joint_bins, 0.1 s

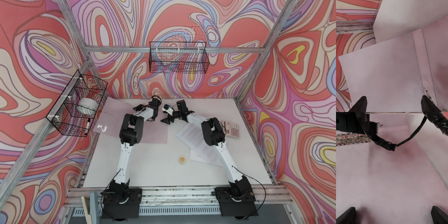R joints 26 158 124 -2 -45 -28, 537 91 18, 20 88 -42, 98 -22 0, 88. L joints -17 141 108 -32 -62 27, 546 294 63, 43 79 -44, -22 -38 -90, 64. Camera -115 72 873, 63 -2 -78, -2 -100 1

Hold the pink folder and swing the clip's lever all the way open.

128 128 128 128 128 128 233 128 129 128 129 128 128 170
